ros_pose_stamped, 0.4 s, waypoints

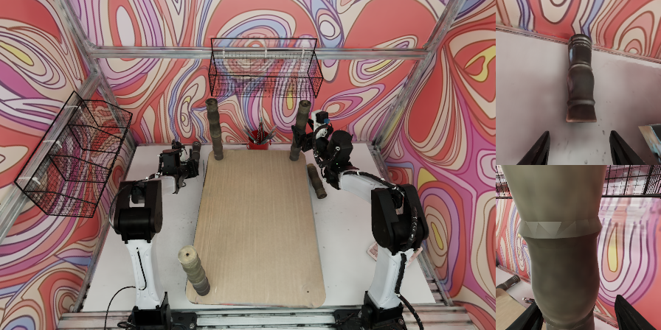R 576 -148 271, 88 47 4, 47 -88 -1, 68. L 572 286 52, 79 -15 -60, 2 -96 26, 55. Camera -112 61 894, 63 -2 -78, -2 -100 1
right_pose: {position: {x: 0.5758, y: -0.1479, z: 0.2712}, orientation: {x: -0.673, y: -0.164, z: -0.699, w: 0.180}}
right_gripper: {position: 0.0676}
left_pose: {position: {x: 0.5721, y: 0.2857, z: 0.0523}, orientation: {x: 0.892, y: 0.068, z: 0.432, w: 0.115}}
left_gripper: {position: 0.0552}

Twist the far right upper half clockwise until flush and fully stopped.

right_pose: {position: {x: 0.5698, y: -0.1337, z: 0.2962}, orientation: {x: -0.605, y: -0.298, z: -0.669, w: 0.312}}
right_gripper: {position: 0.0683}
left_pose: {position: {x: 0.5723, y: 0.2859, z: 0.0524}, orientation: {x: 0.891, y: 0.068, z: 0.433, w: 0.114}}
left_gripper: {position: 0.0555}
